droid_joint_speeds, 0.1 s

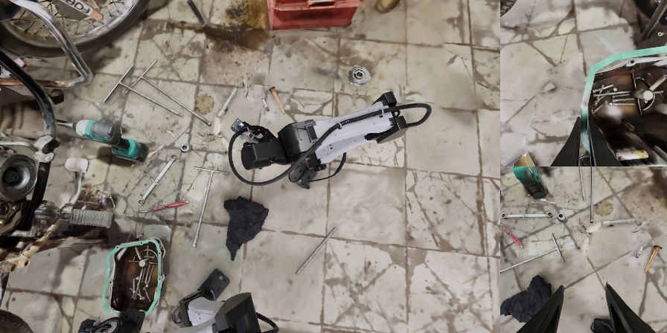R joints 56 62 62 -66 28 45, 193 -160 204, 58 4 -81, 9 -100 1, 54. L joints 56 51 41 -54 12 28, 146 467 127, 43 25 -87, 44 -90 -5, 9. Camera 45 11 964, 14 -16 -98, -77 -64 0

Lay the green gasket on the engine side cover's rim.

[0.00, 0.00, 0.00, 0.00, 0.00, 0.00, 0.41, 0.01, -0.04, -0.04, 0.04, 0.01, -0.01, 1.00]
